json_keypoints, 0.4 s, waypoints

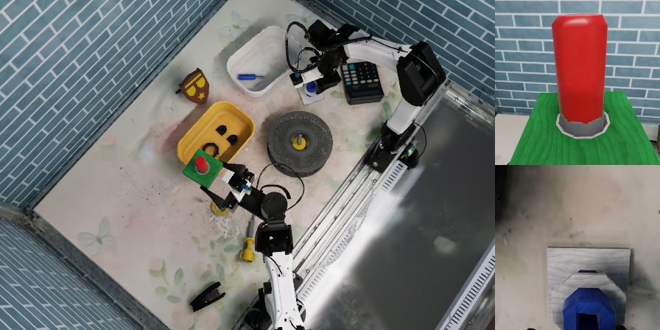R 298 -297 69, 8 23 -97, 87 -49 -4, 46. L 310 173 317, 99 10 0, 10 -99 2, 72. Camera 72 344 1417, 17 -21 -96, -79 -62 0
{"right": {"points": [288.0, -324.4, 185.8, 269.3, -280.4, 70.9, 326.3, -312.9, 68.0]}, "left": {"points": [190.6, 160.2, 316.9, 314.7, 127.0, 317.8, 305.2, 218.2, 315.8]}}

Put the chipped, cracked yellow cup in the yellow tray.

{"right": {"points": [285.9, -280.1, 236.2, 260.3, -258.0, 116.4, 323.5, -277.4, 117.6]}, "left": {"points": [190.6, 160.1, 316.9, 312.6, 147.2, 317.3, 307.3, 197.9, 316.2]}}
